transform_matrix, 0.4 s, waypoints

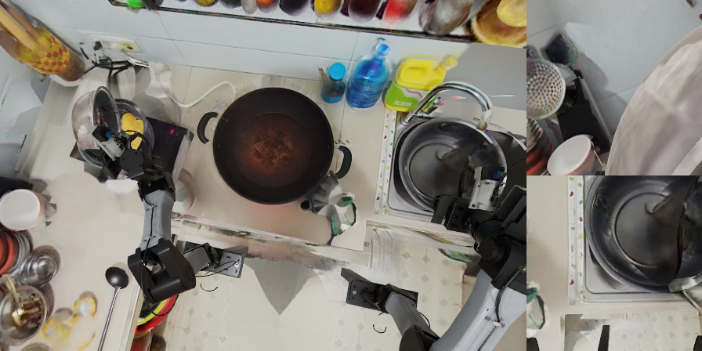R 279 -329 313, 50 -1 -87, 0 -100 1, 92. L 245 605 302, 5 100 8, 93 -1 -37, 8. Camera 131 29 1042, 17 13 -98, 20 -97 -10
right matrix: 0.869 -0.003 0.495 0.279 0.001 -1.000 -0.008 -0.329 0.495 0.008 -0.869 0.313; gripper: 0.092
left matrix: 0.369 0.928 0.046 0.245 -0.088 -0.014 0.996 0.605 0.925 -0.372 0.076 0.302; gripper: 0.008

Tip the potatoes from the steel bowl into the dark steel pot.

right matrix: 0.868 -0.003 0.497 0.279 0.002 -1.000 -0.008 -0.329 0.497 0.007 -0.868 0.313
left matrix: 0.191 0.954 0.231 0.234 -0.054 -0.225 0.973 0.558 0.980 -0.198 0.009 0.355; gripper: 0.000
